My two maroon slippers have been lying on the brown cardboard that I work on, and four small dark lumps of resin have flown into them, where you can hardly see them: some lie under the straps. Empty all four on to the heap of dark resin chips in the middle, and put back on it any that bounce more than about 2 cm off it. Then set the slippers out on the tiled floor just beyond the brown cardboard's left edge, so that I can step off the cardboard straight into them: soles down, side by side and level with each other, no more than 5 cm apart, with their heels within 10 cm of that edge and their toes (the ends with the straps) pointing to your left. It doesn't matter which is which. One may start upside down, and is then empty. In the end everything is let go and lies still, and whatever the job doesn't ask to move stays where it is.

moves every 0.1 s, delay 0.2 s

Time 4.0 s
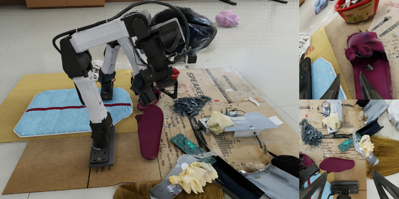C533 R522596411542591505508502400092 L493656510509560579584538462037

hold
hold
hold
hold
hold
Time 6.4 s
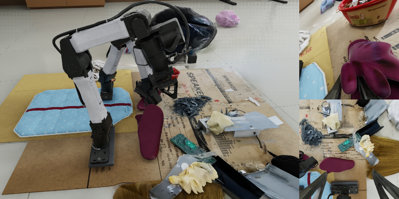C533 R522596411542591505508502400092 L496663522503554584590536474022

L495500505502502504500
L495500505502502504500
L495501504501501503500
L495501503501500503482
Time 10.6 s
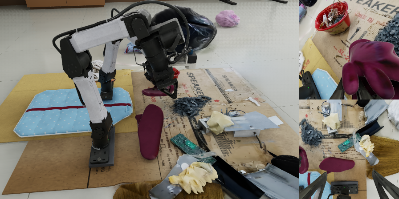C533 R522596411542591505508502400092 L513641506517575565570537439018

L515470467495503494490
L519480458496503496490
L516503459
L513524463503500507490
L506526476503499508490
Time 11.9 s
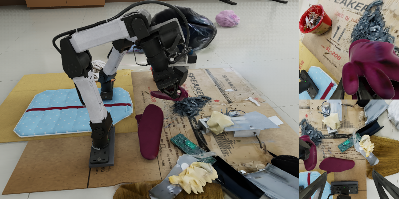C533 R522596411542591505508502400092 L525637487516583553558535427018

L495514502497505514490
L495513503497504513490
L496511502497503512490
L496510502496503511490
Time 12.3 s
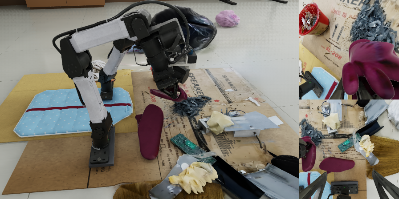C533 R522596411542591505508502400092 L525638488512586550552538423018

L496510502496503511490
L495510503496503511490
L496508502495503510490
L496507502495503510490
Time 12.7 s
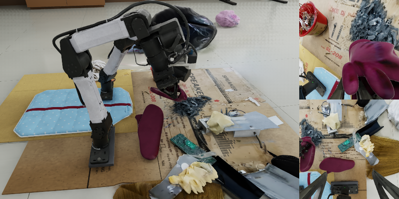C533 R522596411542591505508502400092 L526638489509587548549538421018

L496506502494503510490
L497504502493503509490
L497503502492503509490
L497501502491503509490
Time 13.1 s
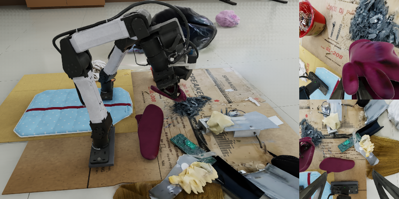C533 R522596411542591505508502400092 L526638490505589545545538419018

L499497503487502509490
L500493504483501509490
L502490503479496507490
L503489501476492506490
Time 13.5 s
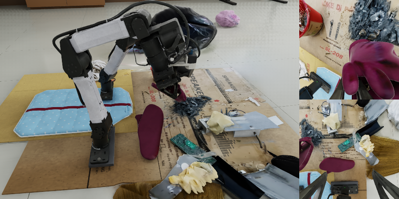C533 R522596411542591505508502400092 L527638493500593538543534416018

L502490496476487505490
L502492492477484505490
L501494489479481504490
L502497487481478504490
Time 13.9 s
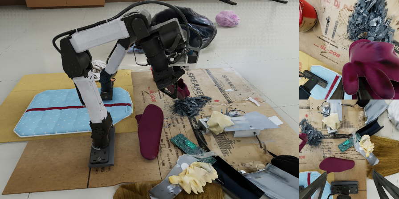C533 R522596411542591505508502400092 L531634495496598519553518417018

L502500487483476505490
L504501487483475505490
L504505487484474507490
L505508487485473508490
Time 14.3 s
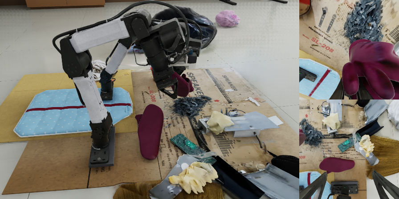C533 R522596411542591505508502400092 L534630494497600504571505429018

L505510487486472509490
L505513486487472510490
L506513487487472511490
L506512487487472511490
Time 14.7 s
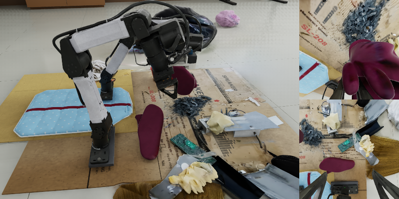C533 R522596411542591505508502400092 L537628492498600493587498451018

L506512487487472511490
L507512486488472510490
L508512485488471509490
L509513485489471509490
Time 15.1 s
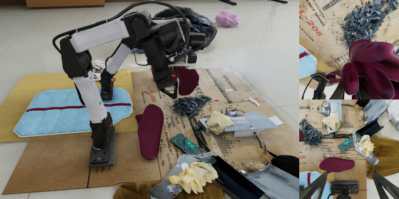C533 R522596411542591505508502400092 L540627491498599485597498476018

L509514485490472508490
L508515486492475507490
L506516487493479507490
L501516492491484511490
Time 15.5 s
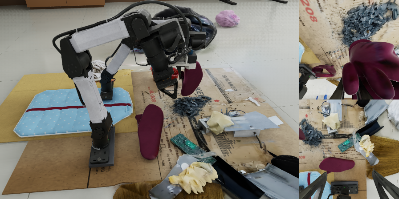C533 R522596411542591505508502400092 L544627488505598480600496503018

L499516496489489514490
L500516497486492514490
L503516498485494513490
L501514496488496511490
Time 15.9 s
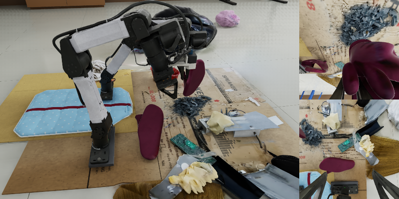C533 R522596411542591505508502400092 L546627489504597475598500518018

L499513492490499509490
L498512489492500507490
L497513490492500507490
L497513491493500507490
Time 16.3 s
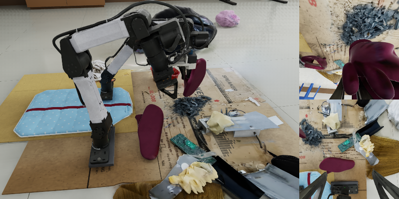C533 R522596411542591505508502400092 L547627490502596471598505521018

L497513491493501507490
L498513493495500506490
L498509496496500504490
L498502498497500502490
